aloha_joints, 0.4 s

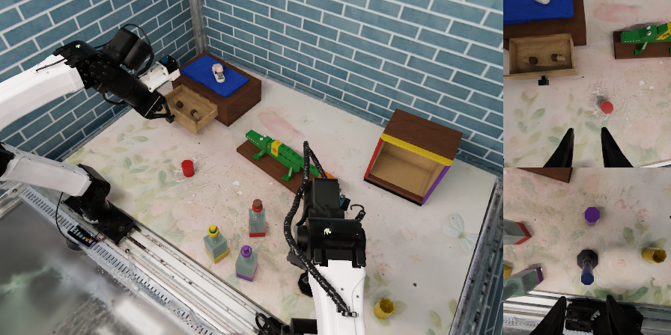R joints 31 46 50 -76 7 22, 141 -242 169, 32 6 -95, 14 -99 -1, 43. L joints -6 60 59 -58 2 3, 254 266 212, 51 -10 -86, -19 -98 0, 30. Camera -164 -296 817, 51 35 -78, 57 -82 0
[-0.113, 1.039, 1.032, -1.019, 0.039, 0.058, 0.32, 0.548, 0.809, 0.870, -1.322, 0.119, 0.383, 0.46]

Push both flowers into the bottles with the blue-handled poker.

[-0.114, 1.035, 1.036, -1.026, 0.035, 0.056, 0.32, 0.538, 0.817, 0.873, -1.342, 0.117, 0.374, 0.45]
